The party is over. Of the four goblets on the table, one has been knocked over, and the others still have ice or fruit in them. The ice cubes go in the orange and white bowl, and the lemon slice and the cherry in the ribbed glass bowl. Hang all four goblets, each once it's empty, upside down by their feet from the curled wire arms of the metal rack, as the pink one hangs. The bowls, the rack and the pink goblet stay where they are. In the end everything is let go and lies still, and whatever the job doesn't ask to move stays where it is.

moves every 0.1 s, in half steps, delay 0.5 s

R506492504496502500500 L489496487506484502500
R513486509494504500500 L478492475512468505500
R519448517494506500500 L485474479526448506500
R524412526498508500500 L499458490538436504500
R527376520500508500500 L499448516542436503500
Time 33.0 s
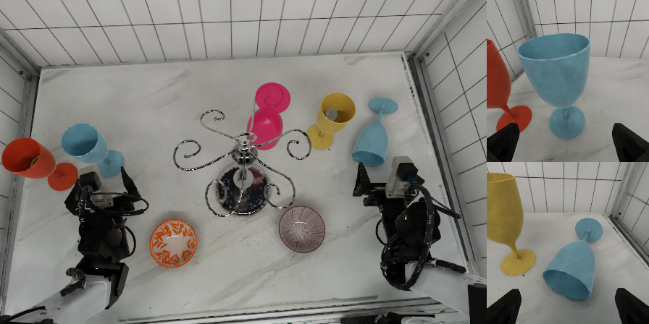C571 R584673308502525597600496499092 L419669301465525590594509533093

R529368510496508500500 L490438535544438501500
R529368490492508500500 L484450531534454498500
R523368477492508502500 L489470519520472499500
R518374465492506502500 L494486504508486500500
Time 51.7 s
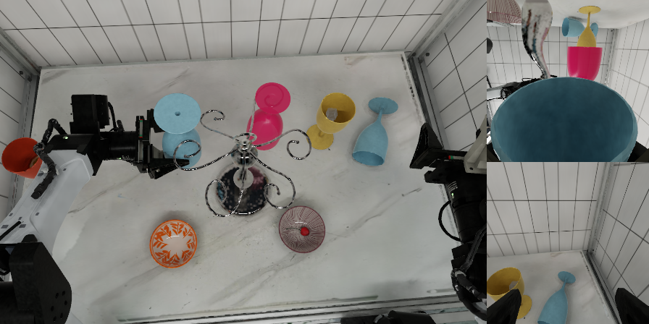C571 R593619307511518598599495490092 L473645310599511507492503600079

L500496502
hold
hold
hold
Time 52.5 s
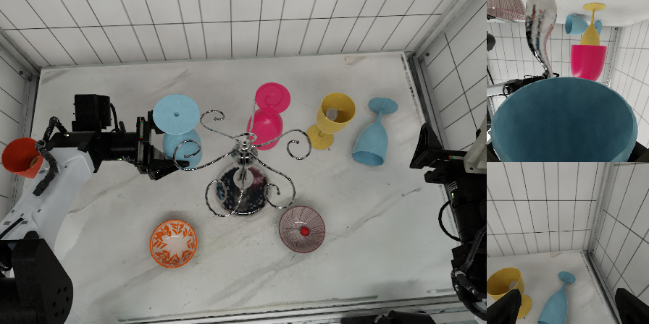C571 R593619307511518598599495490092 L473645309599509505494504600079

L537516482498508508500
L533512480498508504500
L529508478496508502500
L525504478496508500500
L526502476494508498500
L524500471494510498500
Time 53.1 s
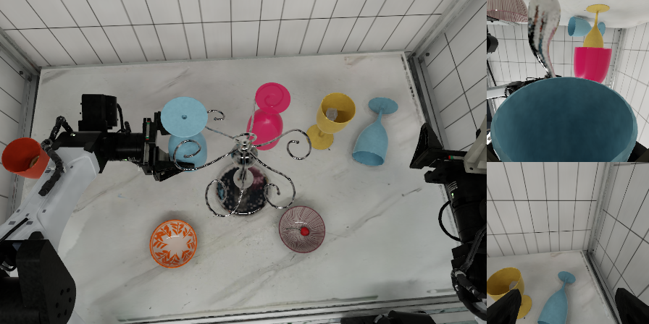C571 R593619307511518598599495490092 L477646308599511503497504600079

L522498469494510496500
L518496465496510494500
L516496465498510492500
L512496465500508492500
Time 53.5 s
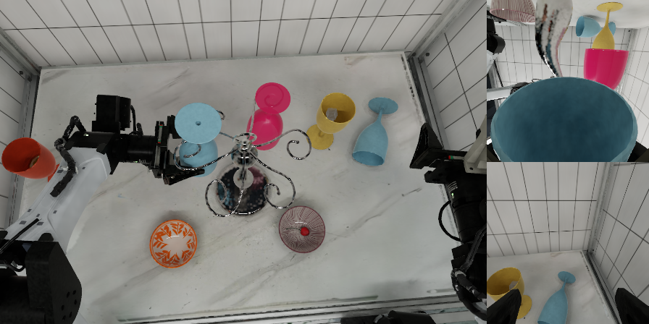C571 R593619307511518598599495490092 L482646305599511497502505600079

L508498460502508492500
L492500463502502494500
L478500467504498496500
L470494470504496496500
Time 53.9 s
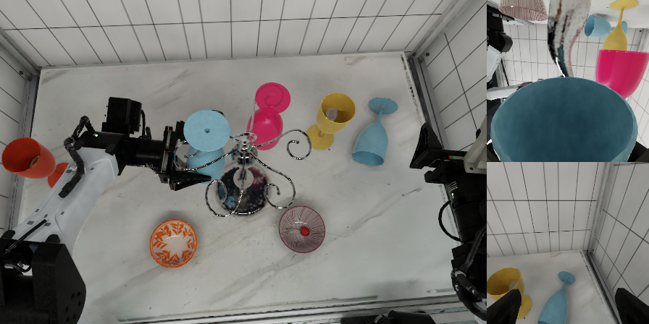C571 R593619307511518598599495490092 L486646301599510492507506600079

L468486470506496496500
L463486476506494500500
L463490476506494502500
L465490482506494504500
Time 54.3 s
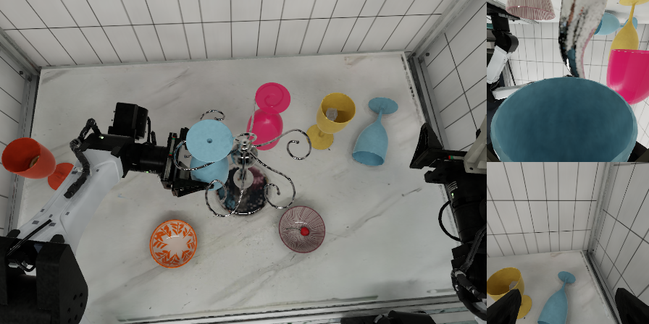C571 R593619307511518598599495490092 L487647297599508489511504599079

L465494486506494506500
L465498490504494508500
L464502492504494508500
L466504496501494510500
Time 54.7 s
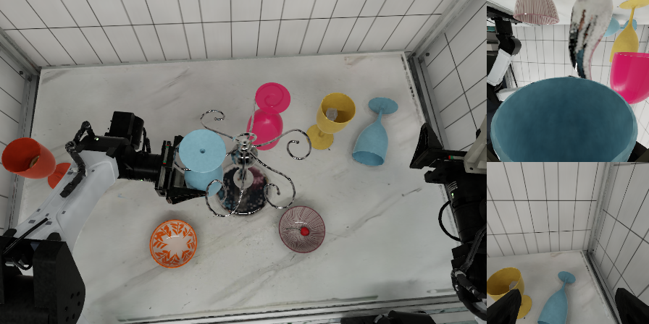C571 R593619307511518598599495490092 L484649294599508491509502600079

L468508498499494510500
L470510500497494510500
L470512502495494510500
L471512508495492510500
